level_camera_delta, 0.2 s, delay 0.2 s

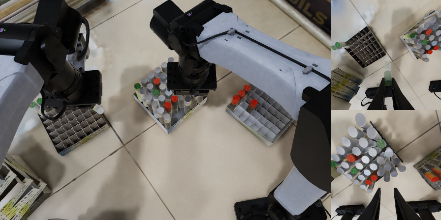R 26 579 292, -3 100 3, 100 3 -1, 29. L -192 515 244, 1 99 14, 100 -2 4, 15. Camera 705, -5 92 39, 100 5 0

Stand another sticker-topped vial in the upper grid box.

R470502505502506501501 L460522503509501496495
